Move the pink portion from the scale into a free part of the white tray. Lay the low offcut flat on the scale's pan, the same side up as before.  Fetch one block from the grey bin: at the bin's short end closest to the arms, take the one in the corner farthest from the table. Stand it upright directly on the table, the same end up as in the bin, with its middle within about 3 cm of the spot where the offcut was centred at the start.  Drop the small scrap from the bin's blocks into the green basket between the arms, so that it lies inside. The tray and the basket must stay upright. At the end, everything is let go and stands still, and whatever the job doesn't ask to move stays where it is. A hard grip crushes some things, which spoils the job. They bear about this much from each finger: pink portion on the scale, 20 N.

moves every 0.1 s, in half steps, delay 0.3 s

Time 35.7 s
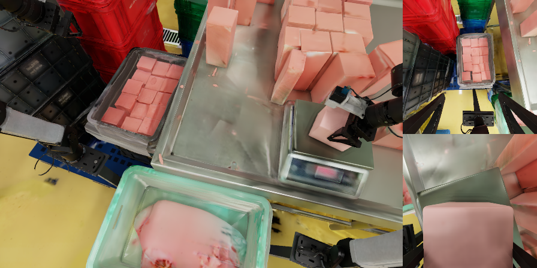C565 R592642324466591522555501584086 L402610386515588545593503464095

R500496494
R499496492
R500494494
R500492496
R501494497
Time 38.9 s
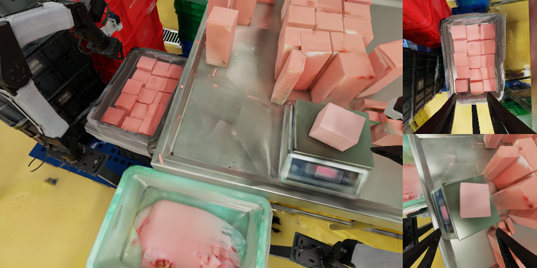C565 R603618308463582544556481581094 L416661411510595529593501462055

L524568553
L525564557501496502500
L524566553499496503500
L523570551497496503500
L522574547497496503500
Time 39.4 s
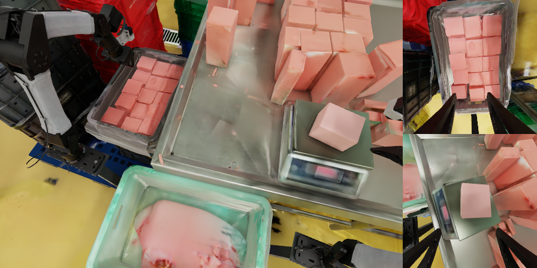C565 R602618308463582544555482581094 L421678417508597523593501462055

L521574546495496504500
L520576544495496504500
L520576544495496504500
L521578539492496503500
L520580537492496503500
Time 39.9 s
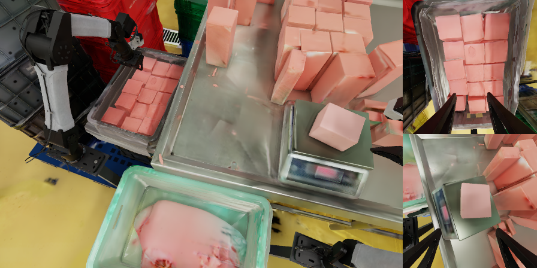C565 R602618308463582544555482581094 L425693426507598519593501463055

L519580535491496505500
L517578528489498506500
L512558515491498505500
L507552506489498506500
L503546501489496506500
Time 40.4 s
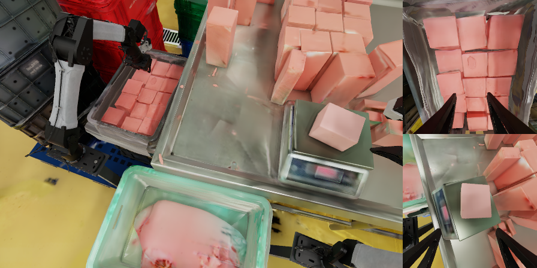C565 R602618308463582544555482581094 L430708436506598517593501463055

L503546508489496506500
L499546498489496506500
L497540492489498506500
L496536489489498506500
L498532490489498506500
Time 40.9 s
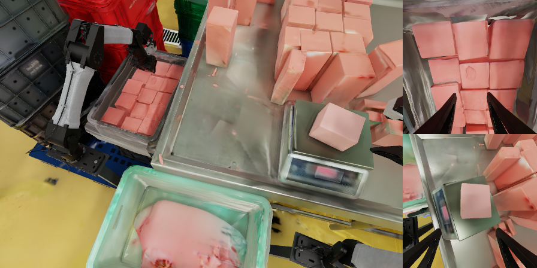C565 R602618308462582544555482581094 L433716442506599516593501463055

L499532492491498505500
L498534490489498506500
L498534490489498506500
L496530489491498505500
L492526484491498505500
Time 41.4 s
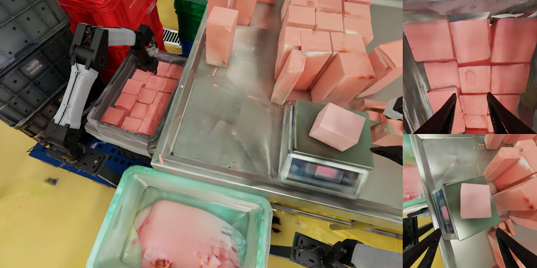C565 R602618308463582544555482581094 L434719443505599515593500463055

L491522482491496505500
L491520482491496505500
L491520482491498505500
L492520484491498505500
L493518486493498505500
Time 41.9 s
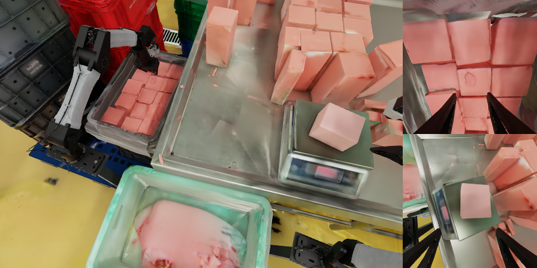C565 R602618308463582544555482581094 L435721444505599514593500463055

L496512489
L498504494
hold
hold
hold
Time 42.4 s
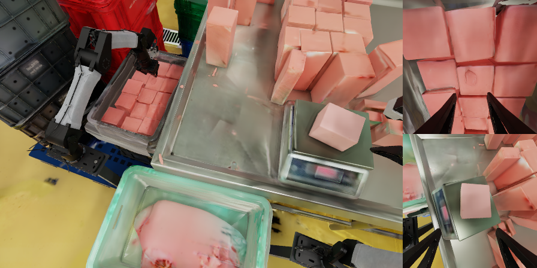C565 R602618308463582544555482581094 L434723442503599511593501464055

hold
L501506502500498500500
L501512502500496500500
L501514502500494500500
L501516504500492500500
L502516506502492499500
L503514508502492499500
L503514508502494499500
